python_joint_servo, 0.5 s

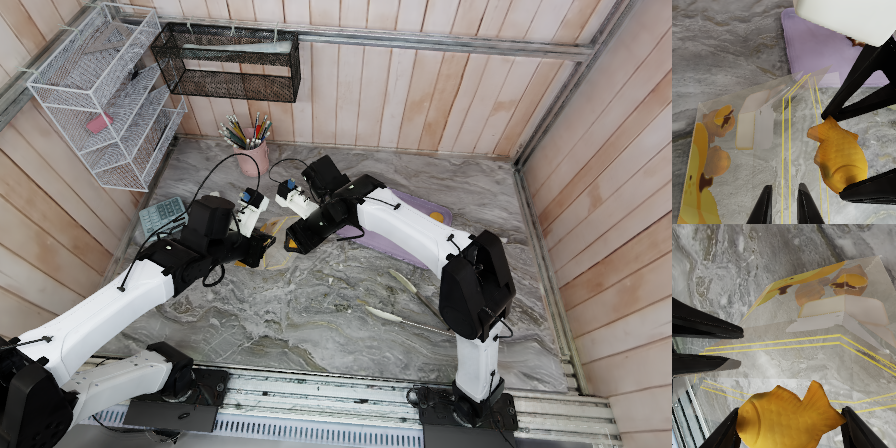R joints 45 114 98 -47 -23 -4, 297 81 156, 3 57 -82, 81 -49 -32, 62. L joints -23 62 41 -21 11 -6, 286 145 167, 59 -47 -65, -46 -86 20, 16. Camera -113 -22 842, 56 2 -83, 7 -100 2
right.servo_j([0.784, 1.985, 1.710, -0.816, -0.394, -0.067])
right.gripper.move(0.062)
left.servo_j([-0.409, 1.085, 0.716, -0.360, 0.201, -0.099])
left.gripper.move(0.016)

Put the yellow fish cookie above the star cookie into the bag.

right.servo_j([0.836, 2.016, 1.661, -0.688, -0.287, -0.029])
right.gripper.move(0.060)
left.servo_j([-0.409, 1.085, 0.716, -0.361, 0.194, -0.099])
left.gripper.move(0.000)
